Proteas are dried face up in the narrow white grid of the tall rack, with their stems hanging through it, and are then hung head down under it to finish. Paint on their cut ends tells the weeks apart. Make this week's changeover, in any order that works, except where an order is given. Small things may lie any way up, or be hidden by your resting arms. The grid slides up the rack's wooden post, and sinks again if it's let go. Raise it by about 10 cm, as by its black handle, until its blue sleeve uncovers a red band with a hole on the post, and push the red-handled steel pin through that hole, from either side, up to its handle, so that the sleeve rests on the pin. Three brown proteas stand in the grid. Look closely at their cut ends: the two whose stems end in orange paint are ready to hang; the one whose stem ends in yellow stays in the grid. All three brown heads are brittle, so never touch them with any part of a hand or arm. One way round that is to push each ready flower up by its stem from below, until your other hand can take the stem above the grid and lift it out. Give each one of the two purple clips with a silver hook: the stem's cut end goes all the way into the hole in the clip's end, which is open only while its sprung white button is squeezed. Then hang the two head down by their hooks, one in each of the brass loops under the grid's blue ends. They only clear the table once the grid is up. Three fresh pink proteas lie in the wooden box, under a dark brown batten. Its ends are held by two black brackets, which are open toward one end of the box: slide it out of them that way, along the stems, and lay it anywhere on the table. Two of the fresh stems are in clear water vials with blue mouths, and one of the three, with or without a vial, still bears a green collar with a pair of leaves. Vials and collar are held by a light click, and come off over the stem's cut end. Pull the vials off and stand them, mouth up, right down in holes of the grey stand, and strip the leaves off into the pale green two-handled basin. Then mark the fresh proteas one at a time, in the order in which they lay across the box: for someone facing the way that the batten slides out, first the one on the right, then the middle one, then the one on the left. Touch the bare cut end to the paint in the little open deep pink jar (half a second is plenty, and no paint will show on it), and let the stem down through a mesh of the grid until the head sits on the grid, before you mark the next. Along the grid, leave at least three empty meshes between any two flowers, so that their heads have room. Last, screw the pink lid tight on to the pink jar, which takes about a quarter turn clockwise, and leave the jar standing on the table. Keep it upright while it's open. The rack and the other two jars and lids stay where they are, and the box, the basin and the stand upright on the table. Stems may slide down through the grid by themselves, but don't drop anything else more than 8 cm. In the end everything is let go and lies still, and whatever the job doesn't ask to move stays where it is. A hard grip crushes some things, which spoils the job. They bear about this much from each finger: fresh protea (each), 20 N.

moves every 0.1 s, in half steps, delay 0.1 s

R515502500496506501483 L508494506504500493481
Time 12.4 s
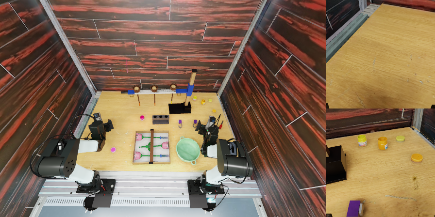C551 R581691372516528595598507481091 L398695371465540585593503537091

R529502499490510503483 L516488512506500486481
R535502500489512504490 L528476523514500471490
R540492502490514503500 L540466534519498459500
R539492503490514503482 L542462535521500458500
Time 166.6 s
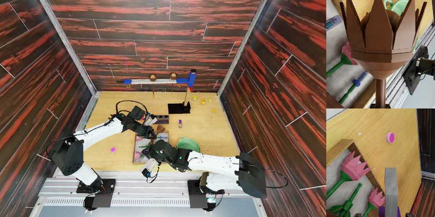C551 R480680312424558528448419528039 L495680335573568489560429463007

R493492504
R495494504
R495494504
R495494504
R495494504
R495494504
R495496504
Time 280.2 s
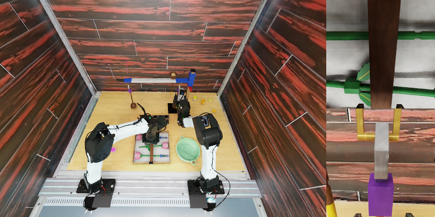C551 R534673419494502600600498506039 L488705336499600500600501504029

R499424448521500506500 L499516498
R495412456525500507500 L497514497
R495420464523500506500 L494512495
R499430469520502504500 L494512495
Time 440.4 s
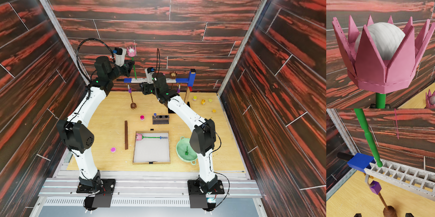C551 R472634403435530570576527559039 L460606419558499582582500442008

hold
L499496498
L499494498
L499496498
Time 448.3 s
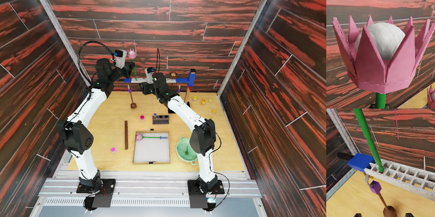C551 R472634403435530570576527559039 L460608419558499582582500442008

L500536508490500501500
L502538508490500501500
L502534508490500501500
L502534508490500501500
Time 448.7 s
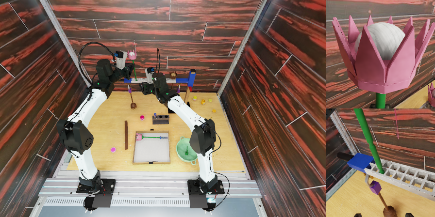C551 R472634403435530570576527559039 L460610419558501582582500442008

L502532508490500501500
L502530508490500501500
L502526506492500500500
L502520506494500500500
L502520506494500500500
L502520506494500500500
L502520506494500500500
L502520506494500500500
L502520506494500500500
L502520506494500500500
L502520506494502500500
L502518506
L502516506
L502516506
L502516506
L500516506
L500516506
L502516506
L500516506
L500516506
L500516506
L500516506
L500516506
L500516506
L502516506
L502514506
L501508504
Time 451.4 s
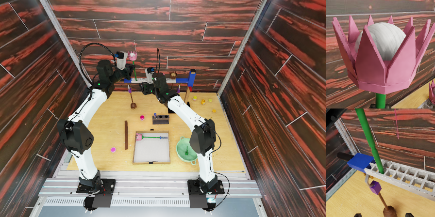C551 R472634403435530570576527559039 L460612420557503582582498443008

hold
L500496500
L500494500
L500496500
R512496492 L499508498504500499500
R524492484500502500500 L499520498506500498500
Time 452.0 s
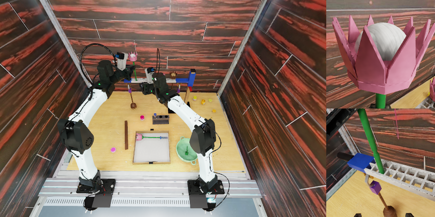C551 R472634403435530570576527559039 L460614420557504582582498443008

R537492464499500496488 L494534495510500497500
R550482445501496496488 L491528492516498497500
R548470444505492494493 L490508488522498495500
R539470448506488492500 L491492486524498495500
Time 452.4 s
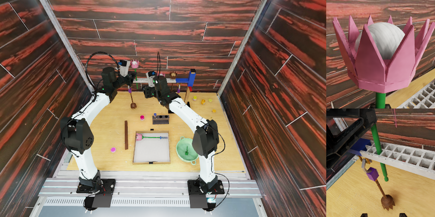C551 R477637398436535568577526559028 L461630421558509581582495443008

R524492457504484486500 L495478483524498497500
R519526459498482480500 L498478480524500497500
R518548457494478475500 L498470480522500497500
R521552452494476473500 L497460482520500498500
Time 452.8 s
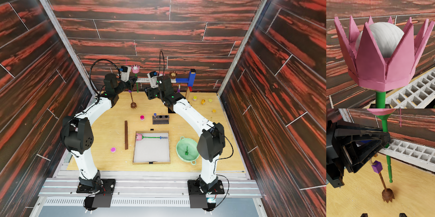C551 R478638393433539563573520565028 L461635420558505582582496443008

R521536454495478476500 L495460485516500497500
R520522456498480480500 L496460487514500498500
R519524452497478478500 L496460487512500498519
R522534447496476474500 L496460487512500498519
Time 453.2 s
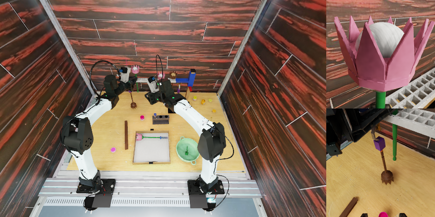C551 R480645389432548556568514572028 L461634420558503582582497442014

R522538449494476475500 L496462487510498499512
R523536451495478476500 L495466489510498499500
R520536450495478476500 L495466489510498499500
R519538446495476476500 L495466489510498499500
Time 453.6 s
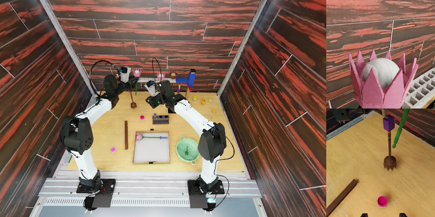C551 R481652384433557548562508578028 L461634420559503581581498442026

R518540444494476475500 L482466476510498499500
R520540444492474475500 L471466465510496499500
R519536446493476477500 L459466448508496500500
R518534450494478479500 L450460438512498498500
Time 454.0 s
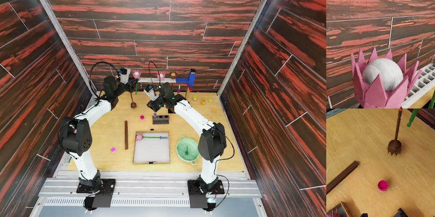C551 R483658380436565540554502584028 L460635416558504581581497442026

R517542447492476475500 L444456433514498498500
R520552442491474471500 L448458432514500498500
R517552445490476474500 L462466445510502499500
R513550448490478476500 L473474458508502500500
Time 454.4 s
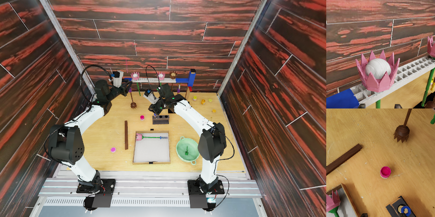C551 R485662375439572533546498589028 L451632406557502582582498443026

R515558447490478474500 L484480476506502500500
R517566445487476471500 L489486485
R519572446486476469500 L493488492
R522574447486476469500 L493486492
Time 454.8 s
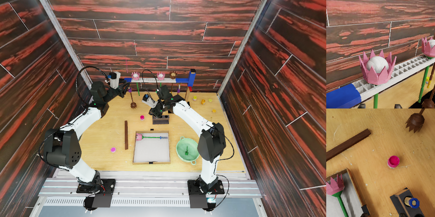C551 R486667370443578526536495593028 L450631404558501582582498442026

R521570452489478470500 L491486492
R521564454489480472500 L491486492
R522570449488478468500 L491486492
R525578444487476464500 L491486492
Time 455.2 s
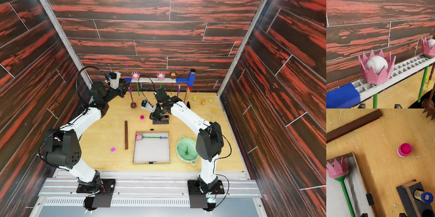C551 R487673366450584520526493596028 L450631404558501582582498442026

R527574444485478465500 L491486492
R526566448486480469500 L494486494
R530566447486478467500 L497486497
R531568444488478466500 L499492498
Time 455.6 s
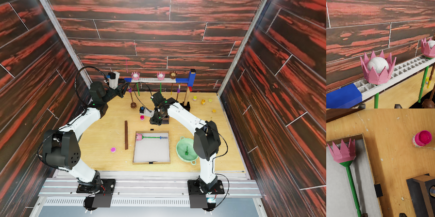C551 R488680362458590514516493598028 L449630403558500582582499442026

R530564447486480469500
R528562449487482471500
R528554456487484472500
R529550458488486474500
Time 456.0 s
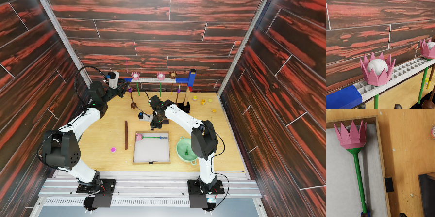C551 R489686358467594509507493600028 L449630403558500582582499442026

R527546458488486474500
R527542458487488477500
R526538461488490481500
R526534463488492481500
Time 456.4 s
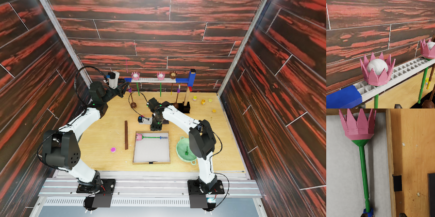C551 R490690356472596506501494600028 L449630403558500582582499442026

R526534463488492481500
R526534463488490481500
R525532465488492483500
R524528468489494485500
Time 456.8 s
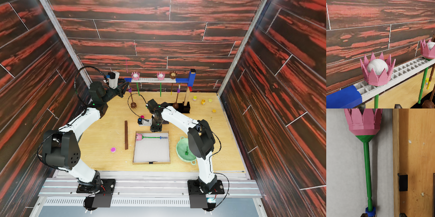C551 R490691355475597505498494600028 L449630403558499582582499442026

R524524470490496486500
R522524470490498486500
R522522470488498487500
R520520471488498487500
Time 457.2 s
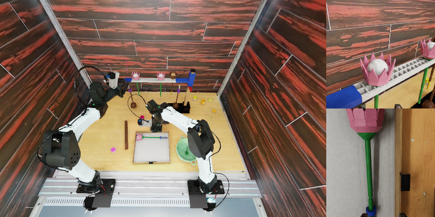C551 R490692354476597505497494600028 L449630403558499582582499442026

R520520471488498489500
R521520473490498488500
R519518473490498488500
R519518473490498488500
R519518473490498488500
R519518473488498489500
R519518473488498489500
R519516473489498491500
R519516473491498490500
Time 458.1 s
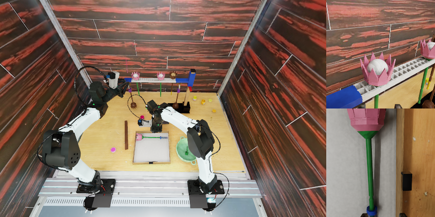C551 R491692354477597505497495600028 L449630403558499582582499442026

R519516473491498490500
R519516473491498490500
R519514473491498490500
R517514474491498490500
R516512476491498492500
R514510479491498492500
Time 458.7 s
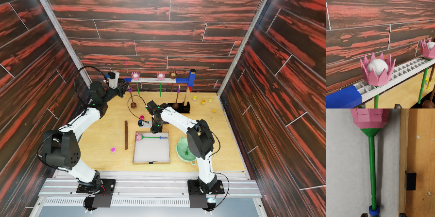C551 R491693353478597503497496600028 L449630403558499582582499442026

R515510481491498492500
R515508481491498492500
R513508481494498494500
R511508482494498494500
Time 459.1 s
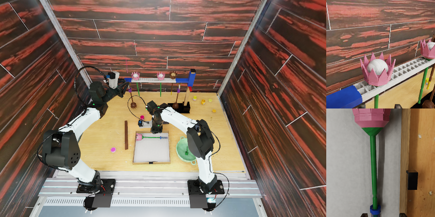C551 R491693353478598503497496600028 L449630403558499582582499442026

R512508484494498494500
R501516483494498494500
R488526483494498494500
R465542481494498494500
R447550485494500495500
R455538491
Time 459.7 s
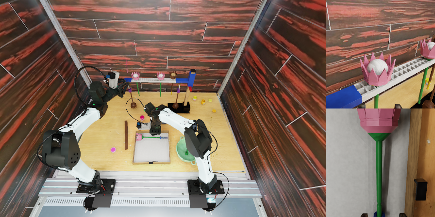C551 R487699351480598500494499600028 L449629403558499582582499442026

R461530497
R469524501
R470524503
R477522499
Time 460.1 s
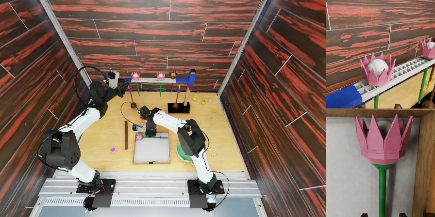C551 R481704351480598500494498600028 L449629403558499582582499442026

R486522496
R493520498
R496520499
R497522497
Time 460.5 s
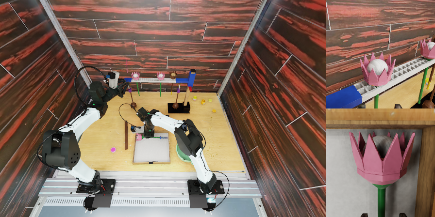C551 R479706351479598501495498600028 L449629403558499582582499442026

R500524494
R501526491
R503528491496500495500
R505528488496502495500
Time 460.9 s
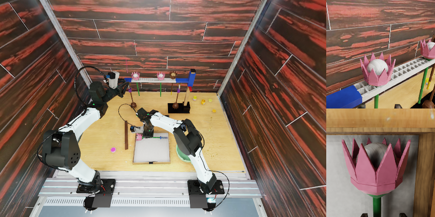C551 R477708352478598502495497600028 L449629403558499582582499442026

R507526488496502493500
R509522487496502493500
R509518489496502493500
R509516489496502493500
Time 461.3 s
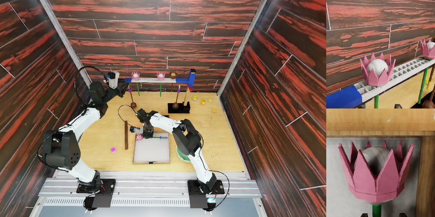C551 R477709352478598502495497600028 L449629403558499582582499442026

R511514488494502494500
R510514486494502494500
R510514486494502495500
R511514488494502495500
R510514486494502495500
R510512486494502494500
R510512486494502494500
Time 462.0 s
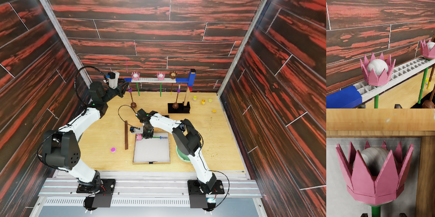C551 R477710352478598502495496600028 L449629403558499582582499442026

R510512486494502494500
R510512486494502494500
R510512486494502494500
R510512486494500494500
R511510488494500495500
R509508489496500495500
R508506491
R508506491
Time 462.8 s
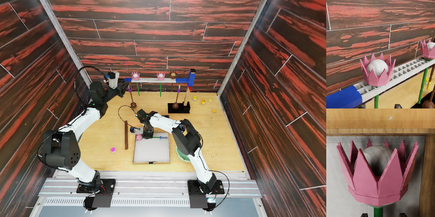C551 R477710351479598501495497600028 L449629403558499582582499442026

R508506491
R508506493
R508506491
R508506493
R508506493
R508506493
R512508490496500495500
R515510487494502494500
R513510488494502495500
R512508490496500495500
R506506494
R502500499500500500500
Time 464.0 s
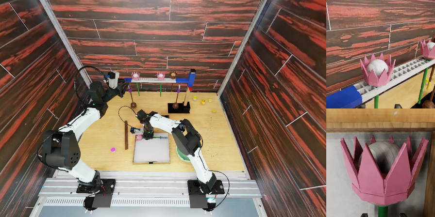C551 R478711350481598500495499600028 L449629403558499582582499442026

R500500500
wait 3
R500500500500500500480
R500500500500500500480
R502500499500500500490
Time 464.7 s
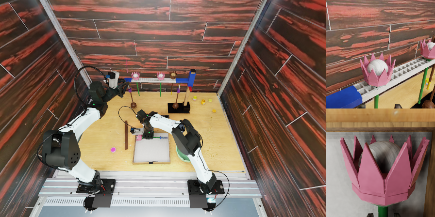C551 R478711350481598500495499600008 L449629403558499582582499442026

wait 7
R501484498
R501468498
R501438498
R500406500
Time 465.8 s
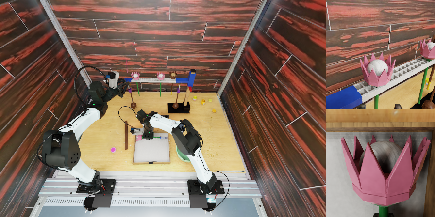C551 R478710350482598499495500600008 L449629403558499582582499442026

R498380507502504508500
R500368513505508515500
R505384511505512522500
R505400509504516526500
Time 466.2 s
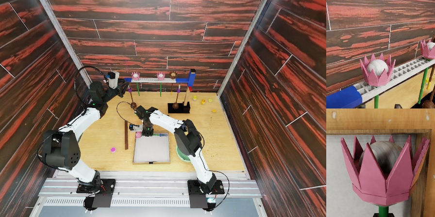C551 R478698350479598501497499600008 L449629403558499582582499442026

R504420513503518530500
R500438515503518530500
R497434524505524543500
R494420535506530555500
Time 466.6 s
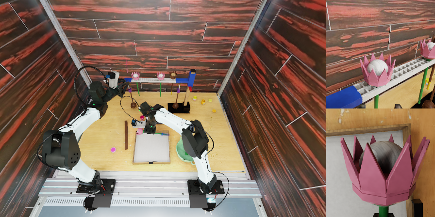C551 R481693351471596502506499600008 L449629403558499582582499442026

R496394549511534570500 L509510495500498500510
R493372565516536581500 L520518492500498500510
R494358575519532588500 L540540479500494500505
R495352581519528590500 L554564471498490501500
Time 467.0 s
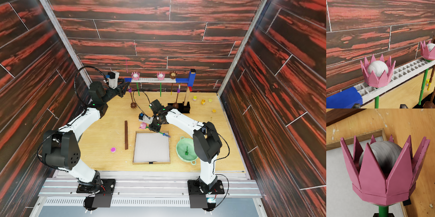C551 R486684357448584512526502597008 L450630402557498582582500443036

R502346583522522592500 L558570470496490501500
R511340583524518593500 L545562478498486501500
R525332580529510594500 L527542485502484499500
R535322579536504596500 L517532487502486499500
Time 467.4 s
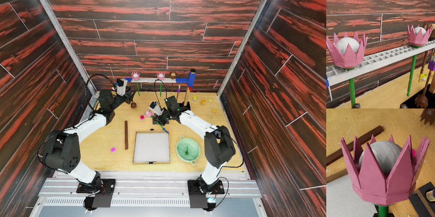C551 R492672369424559526540510591008 L460640397555501583583499445035

R548320573543494593500 L524538482502486499500
R555322565550486589500 L533548477502486499500
R555340550557476579500 L537552476500488500500
R553366538560470567500 L532548480500488500500
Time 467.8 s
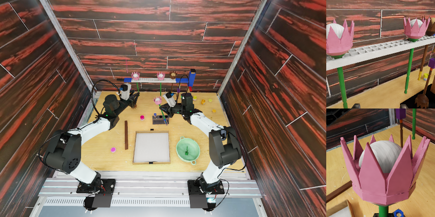C551 R503656382409521536539514591008 L466644394552500585585499448035

R540412521554468548500 L523546487500486500500
R531440507550470533500 L523552487498486501500
R521452494546476521500 L533568484496486501500
R516458491545480516500 L538580482495486504500
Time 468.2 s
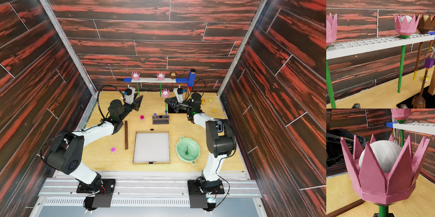C551 R508653388404497527527507596008 L470646391548496588588499452035

R515478493539486511500 L533582486493486504500
R515500500533490507500 L524574489493488504500
R511502501526494504500 L523568487495486504500
R509498501522496504500 L530572482495486504500
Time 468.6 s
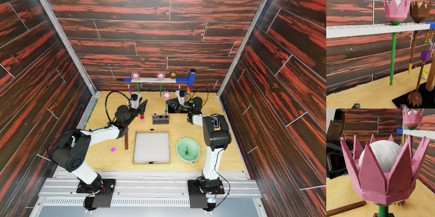C551 R509657387402491520520498598008 L476652388545497589589499455035

R508484500520498504500 L535580479493488504500
R507478502518500503500 L532582480493488504500
R507476504513502502500 L522574483493486504500
R508478506511502503500 L520566483495486504500
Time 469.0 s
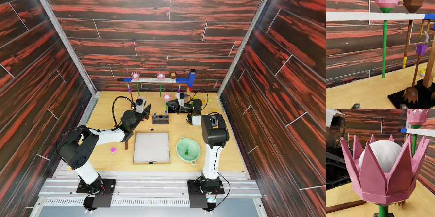C551 R509657386402490518518495598008 L482659385542498591591499458035

R508478506511502503500 L527572479495486504500
R508478506511502503500 L534582473493486504500
R509480508511504501500 L530584474493486504500
R509482508509504501500 L523576478494488506500
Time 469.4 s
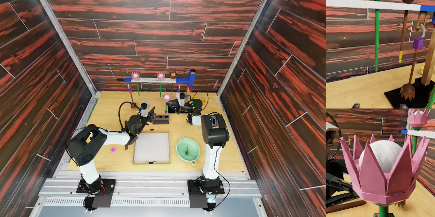C551 R509657386402489517518494598008 L489665382538498592592498462035

R509482508509504501500 L517570480495486504500
R509482508509504501500 L521570479495486504500
R509482508509504501500 L530574474494488506500
R509482508509504501500 L534574473494488506500
